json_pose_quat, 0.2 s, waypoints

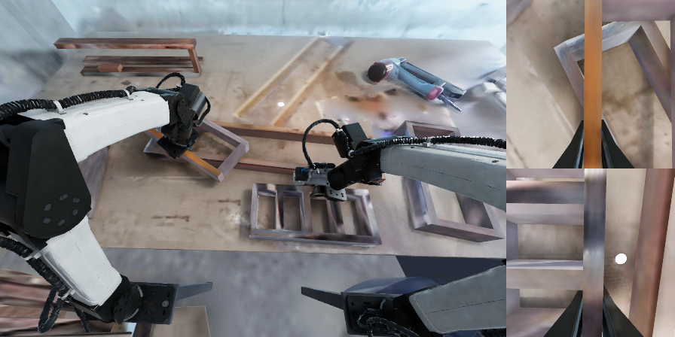R 297 -159 35, 0 40 -92, 100 -1 0, 19. L 414 272 79, 23 40 -89, 85 -52 -1, 19. Camera 64 11 570, 50 3 -87, 4 -100 -1
{"right": {"position": [0.297, -0.159, 0.035], "rotation": [0.145, -0.697, -0.687, -0.145], "gripper": 0.019}, "left": {"position": [0.414, 0.272, 0.079], "rotation": [0.121, -0.849, -0.473, -0.203], "gripper": 0.019}}

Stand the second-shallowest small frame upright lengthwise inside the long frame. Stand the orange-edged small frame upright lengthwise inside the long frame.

{"right": {"position": [0.293, -0.163, 0.064], "rotation": [0.139, -0.701, -0.687, -0.133], "gripper": 0.000}, "left": {"position": [0.413, 0.273, 0.104], "rotation": [0.112, -0.853, -0.471, -0.194], "gripper": 0.000}}
